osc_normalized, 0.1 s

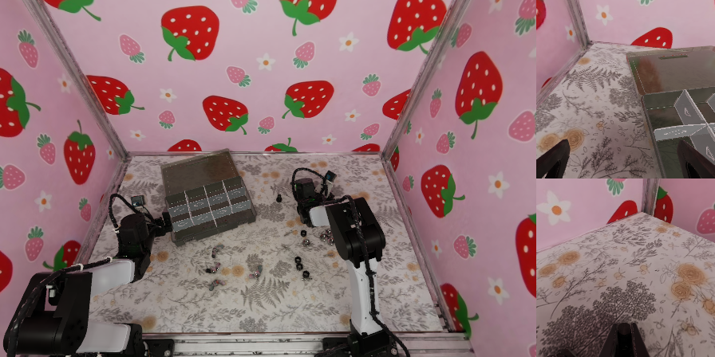R 518 -288 43, 70 -59 -40, -65 -76 -1, 13. L 383 332 105, 90 20 -39, 21 -98 -2, 95. Camera -106 -53 892, 63 -1 -78, -1 -100 0

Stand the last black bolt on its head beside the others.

[-0.011, -0.001, -0.020, -0.008, 0.029, 0.003, 1.00, 0.000, 0.000, 0.000, 0.000, 0.000, 0.000, -1.00]
